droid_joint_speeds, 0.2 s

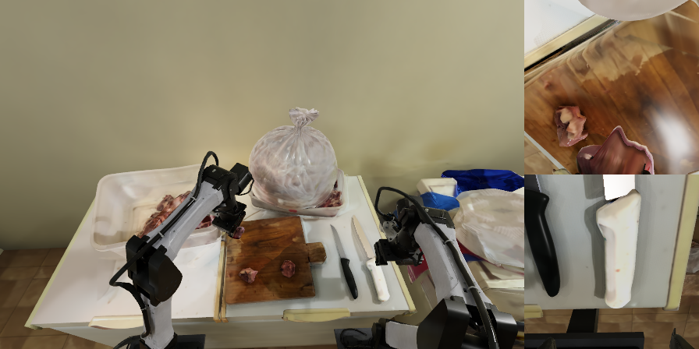R joints -16 76 64 -78 0 -14, 200 -366 152, 1 -1 -100, -2 -100 1, 64. L joints -32 113 114 -91 2 -93, 310 109 194, 0 -2 -100, 88 -47 1, 31. Camera -89 6 886, 68 0 -74, -3 -100 -3

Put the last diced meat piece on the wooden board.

[0.00, 0.00, 0.00, 0.00, 0.00, 0.00, 0.31, -0.28, 0.05, -0.02, 0.03, 0.00, -0.03, 1.00]
